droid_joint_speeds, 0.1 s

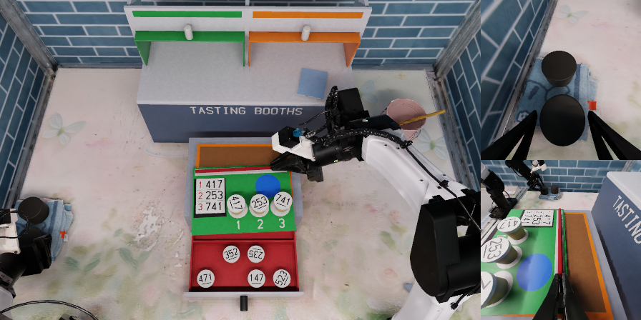R joints 13 109 80 -44 -57 -71, 354 -73 148, -4 85 -52, 100 6 2, 7. L joints 58 67 22 -12 32 38, 209 468 53, 69 11 -71, 17 -99 1, 73. Camera 2 -4 867, 45 1 -89, 1 -100 -1

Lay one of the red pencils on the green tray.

[0.01, -0.01, 0.00, 0.00, 0.00, 0.01, 1.00, -0.01, 0.01, 0.00, 0.01, 0.00, 0.00, 0.21]
